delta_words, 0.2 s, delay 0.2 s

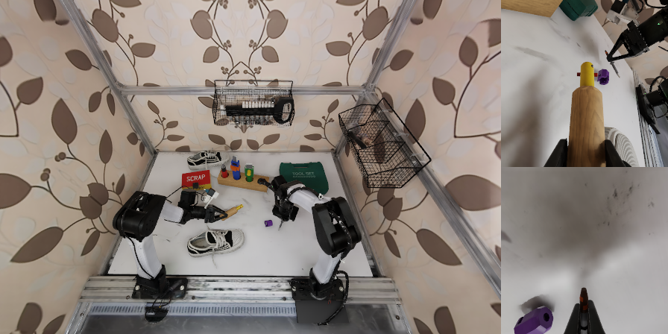R 144 872 404, 2 100 1, 90 -2 -44, 6. L -133 857 418, 95 30 6, 26 -72 -65, 30. Camera 912, -1 77 63, 100 1 0

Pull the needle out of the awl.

R left 8 away 3 ccw 52 tipleft 1 close 6 L right 0 tipaway 0 close 30
